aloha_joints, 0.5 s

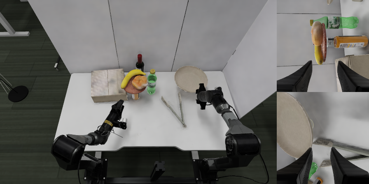R joints 6 89 -60 -1 38 91, 375 -284 178, 49 2 -87, -87 -4 -49, 32. L joints -25 81 -10 -1 -61 91, 305 165 203, 91 -41 -12, -10 6 -99, 45. Camera -133 43 1054, 52 3 -85, 2 -100 -2
[-0.432, 1.412, -0.181, -0.013, -1.065, 1.596, 0.46, 0.107, 1.550, -1.055, -0.021, 0.669, 1.589, 0.32]

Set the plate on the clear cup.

[-0.433, 1.412, -0.181, -0.013, -1.065, 1.596, 0.47, 0.109, 1.524, -1.051, -0.022, 0.707, 1.587, 0.32]
